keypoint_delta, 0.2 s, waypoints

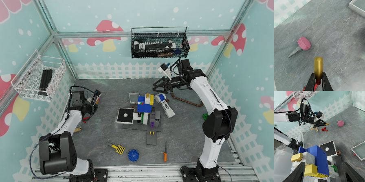R 105 583 508, -94 34 -2, 16 47 87, 67. L -276 761 509, 13 73 67, 83 28 -48, 15. Camera 892, 0 77 63, 100 0 0

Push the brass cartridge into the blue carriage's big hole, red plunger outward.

R485508511502498501506518475 L523493489503492508532498498
